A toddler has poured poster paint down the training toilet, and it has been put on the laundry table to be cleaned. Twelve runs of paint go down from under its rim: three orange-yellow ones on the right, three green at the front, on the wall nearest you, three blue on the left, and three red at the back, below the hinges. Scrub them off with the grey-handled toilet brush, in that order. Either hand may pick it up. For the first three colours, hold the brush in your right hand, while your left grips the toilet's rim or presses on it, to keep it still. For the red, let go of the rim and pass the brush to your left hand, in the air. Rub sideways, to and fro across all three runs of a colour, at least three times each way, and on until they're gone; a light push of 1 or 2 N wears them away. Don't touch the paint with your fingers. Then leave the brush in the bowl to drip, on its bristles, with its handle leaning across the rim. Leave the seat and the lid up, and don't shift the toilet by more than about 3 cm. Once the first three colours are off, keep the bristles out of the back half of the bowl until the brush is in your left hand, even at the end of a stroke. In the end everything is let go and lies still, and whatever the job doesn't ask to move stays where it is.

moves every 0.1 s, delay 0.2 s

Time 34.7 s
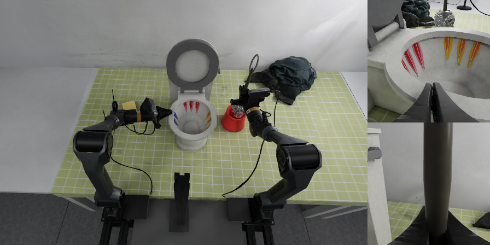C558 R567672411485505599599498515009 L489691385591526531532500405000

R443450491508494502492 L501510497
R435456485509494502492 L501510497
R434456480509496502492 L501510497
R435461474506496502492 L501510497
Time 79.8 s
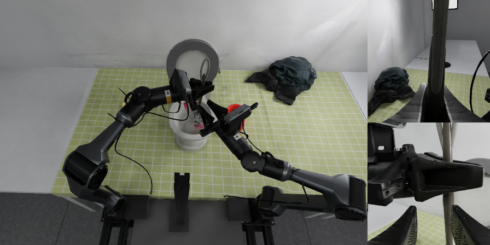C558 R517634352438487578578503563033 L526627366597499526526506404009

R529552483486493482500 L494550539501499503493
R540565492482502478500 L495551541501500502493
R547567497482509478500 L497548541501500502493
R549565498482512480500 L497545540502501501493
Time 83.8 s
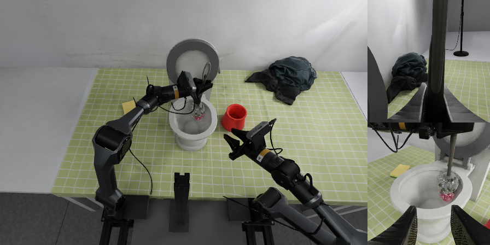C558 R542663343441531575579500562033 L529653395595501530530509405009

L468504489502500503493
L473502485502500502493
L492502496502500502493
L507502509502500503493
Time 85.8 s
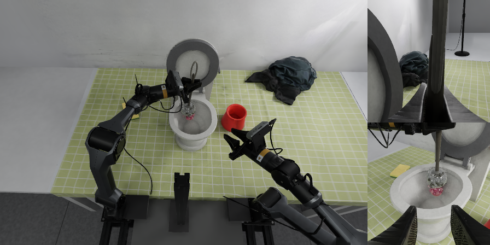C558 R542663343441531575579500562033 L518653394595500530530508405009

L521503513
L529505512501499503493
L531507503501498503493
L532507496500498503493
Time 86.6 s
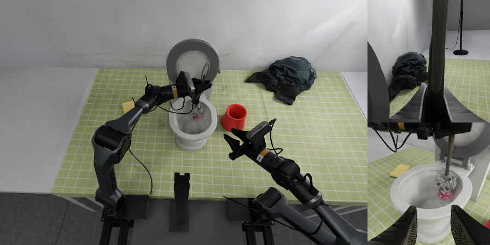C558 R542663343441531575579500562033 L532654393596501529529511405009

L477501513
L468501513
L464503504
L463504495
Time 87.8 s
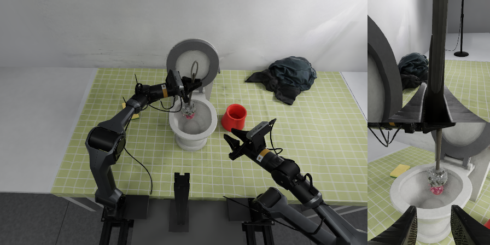C558 R542663343441531575579500562033 L520652395596500529529510405009

L501505502
L501505502
L500504502
L500504502
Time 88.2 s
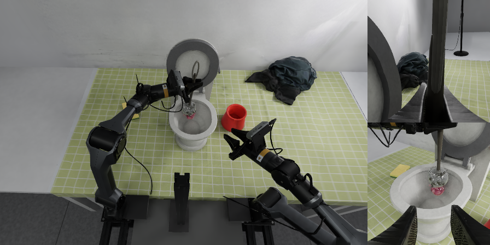C558 R542663343441531575579500562033 L521653395596500529529510405009

L500503502
L500502501
hold
hold
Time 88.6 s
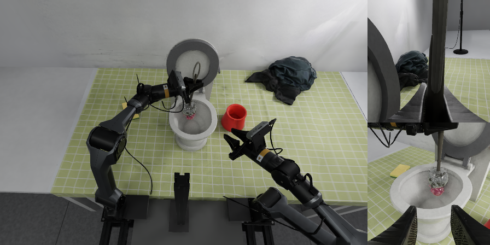C558 R542663343441531575579500562033 L521653394596501529528510405009

L509501505
L519501510
L527501505
L530500497
L528500488
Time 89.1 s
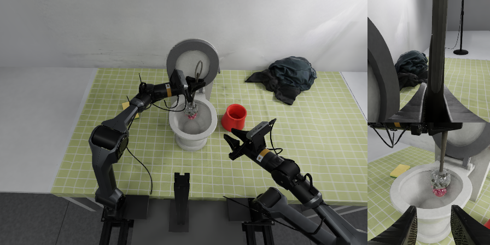C558 R542663343441531575579500562033 L526654396596502529528508404009

L526498482
L509496494
L493494505
L478493509
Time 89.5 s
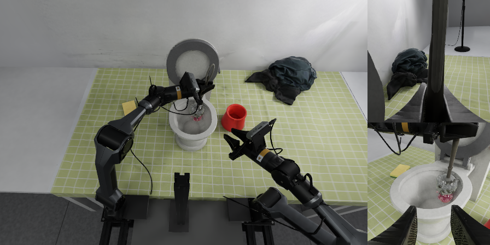C558 R542663343441531575579500562033 L534656393595505530530511405009

L469493509
L464494501
L463496494
L466497488
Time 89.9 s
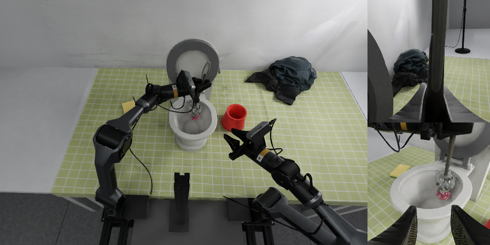C558 R542663343441531575579500562033 L527655396595503530530508405009

L471496484503500500493
L489496496504500500493
L505496509503500500493
L518496513503500500493
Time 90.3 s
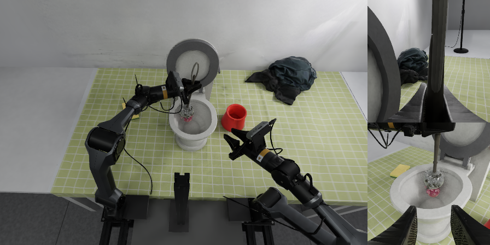C558 R542663343441531575579500562033 L519655394595502530529508405009

L526497511503500501493
L530499502
L531499495
L528499487
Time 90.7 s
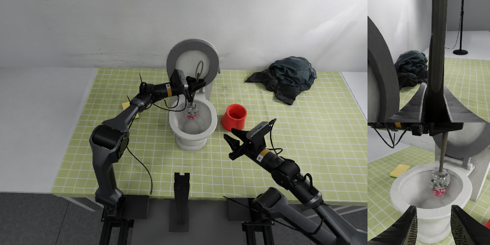C558 R542663343441531575579500562033 L525654396596502529528508404009

L526498481
L517496485
L509494489
L502491492500501497493
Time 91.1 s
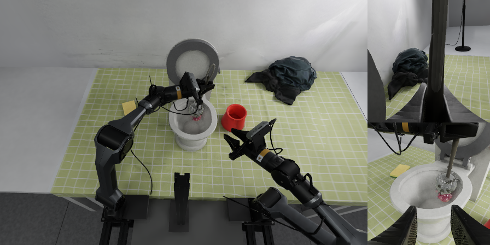C558 R542663343441531575579500562033 L534657393595505531530512405009

L500491493500501497493
L500491494500501497493
L500491494500501497493
L499492495
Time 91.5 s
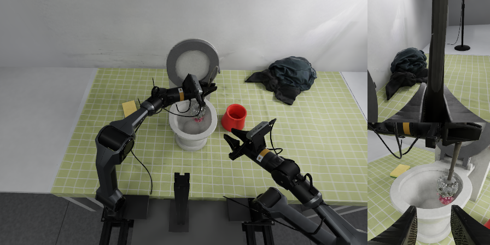C558 R542663343441531575579500562033 L535657393595505531530512405009

L500494495
L501497496
L501499497
L501499498
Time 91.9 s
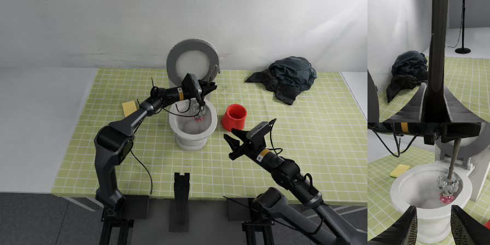C558 R542663343441531575579500562033 L535655392595503531531512406009

hold
hold
hold
hold
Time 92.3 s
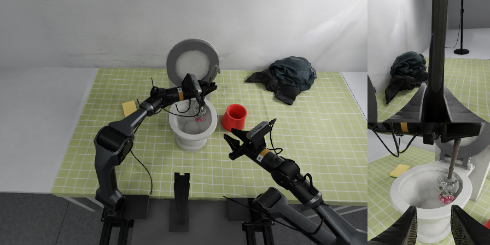C558 R542663343441531575579500562033 L535654392595502530530512405009

R510500503501505500500 L503502489503500503493
R521501505501510500500 L505504477506501506493
R540502508501519500500 L508509462511502510493
R555504510500525500500 L509514453514502514493
R566507506500531499500 L509520450517502516493
R570509502500533499500 L509524450518502518493
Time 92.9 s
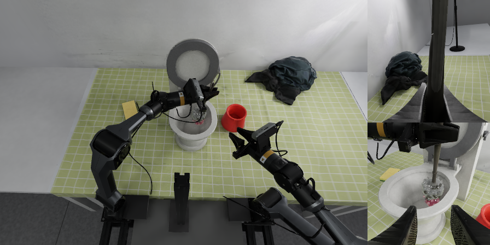C558 R550663344450529582585500552033 L537655383596505528526518405009

R567510495500532499500 L510531459520502519493
R562510491499531499500 L511538467520502520493
R549509490499525500500 L511545476521502520493
R537508491499519500500 L510549481522502521493
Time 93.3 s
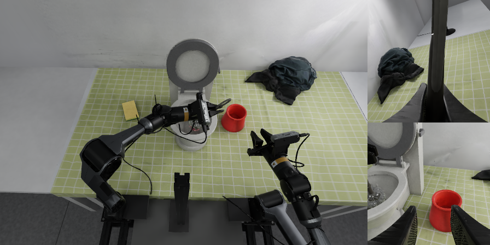C558 R571664345481527595598501519033 L540661365595517525517540410009

R522506494499511500500 L508548487520501519493
R512505497499506499500 L507547490518501517493
R506504499498503499500 L503540497511500512493
R503504499 L501533501506499508493
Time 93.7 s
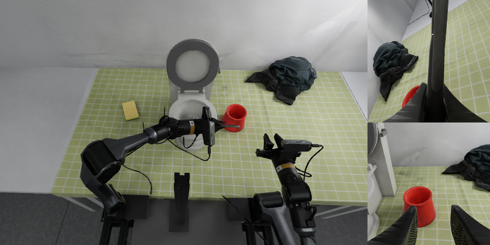C558 R582665342500526597600501500033 L544675356592530526502563422009

R503503499 L499522504502499504493
R503503499 L499515504501499503493
R502502500 L500512503501499503535
L500510502500500503535
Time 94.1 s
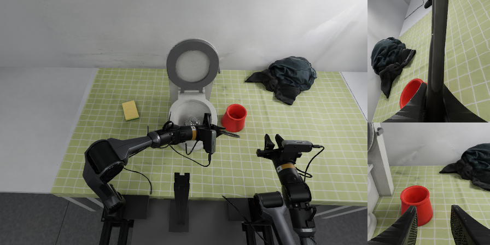C558 R582666342501527596600500499033 L544681356590532528499567426009

L500510502500500503526
L500511502499499503507
L500510502
L499508502
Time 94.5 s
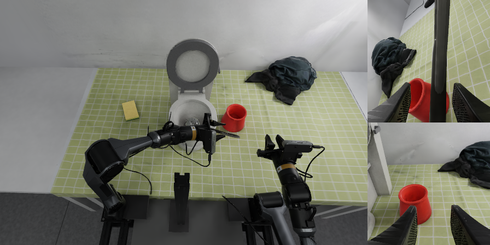C558 R583666342502527596600500498033 L544682356590532528499568426041

L499505501
L489499497
L479494493
L463486489
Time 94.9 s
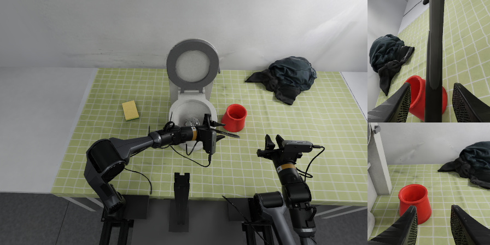C558 R583666342502527596600500498033 L544684356589534529498567426042

L452476487
L445466498500491495500
L443459510500482492500
L439456521499474489500
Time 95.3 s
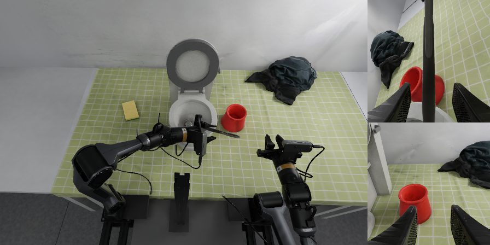C558 R583666342502528596600500498033 L530679354588535531499567426042

L434457528498468487500
L428462525495466486500
L423466520494465486500
L420473512493466485500
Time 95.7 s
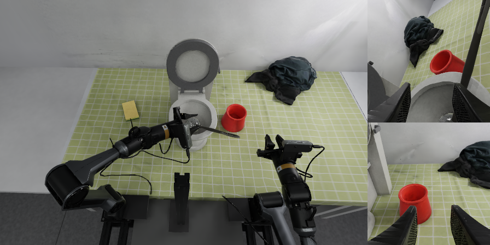C558 R583666342502528596600500498033 L513667360581527553525566429042

L418478507492466484500
L418483500492467482500
L418486495493467481500
L420492488493468479500
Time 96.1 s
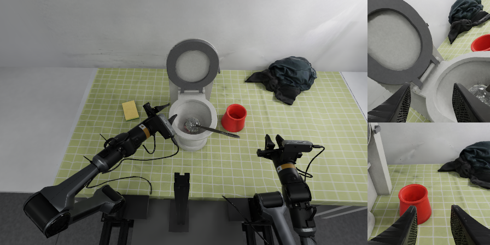C558 R583666342502528596600500498033 L488658365559520578559556441042

L421496483493469478500
L423505476493470478500
L425513470491471478500
L434523465489473477500
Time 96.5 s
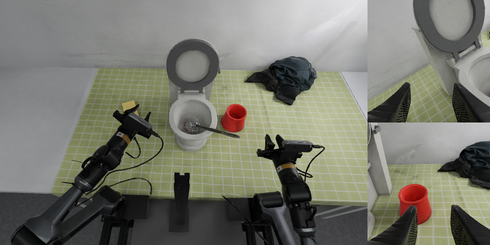C558 R583666342502528596600500498033 L463655362532517593586536463042

L442528462489476477500
L457528468490481481500
L469525473492486485500
L483515484496492490500
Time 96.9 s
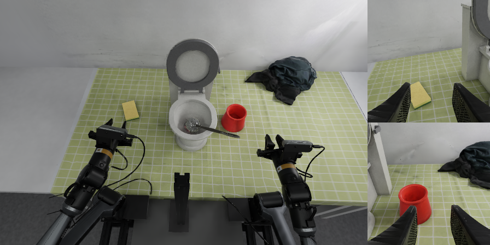C558 R583666342502528596600500498033 L441661351509522597599511488042

L493507492499496495500
L497502497
L499499498
L501498499
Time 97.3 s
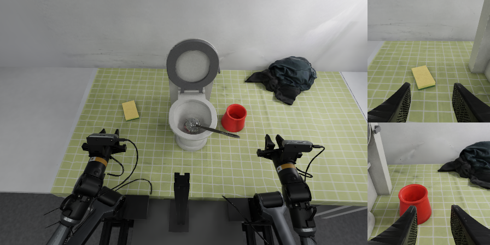C558 R583666342502528596600500498033 L435666346502528596600500498042

L501497499
L501497500
L501498500
hold
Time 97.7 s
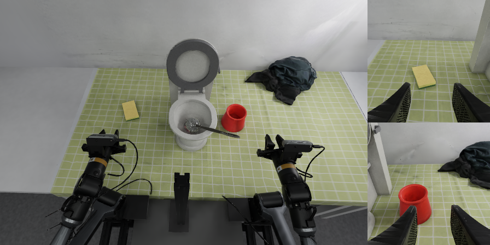C558 R583666342502528596600500498033 L435666346502527596600500498042

hold
hold
hold
hold
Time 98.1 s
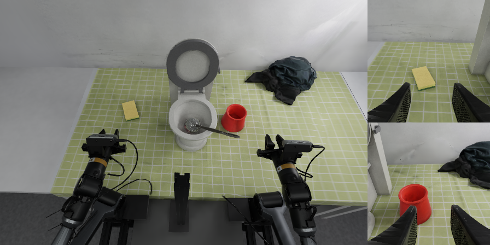C558 R583666342502528596600500498033 L435666346502526596600500498042

hold
hold
hold
hold
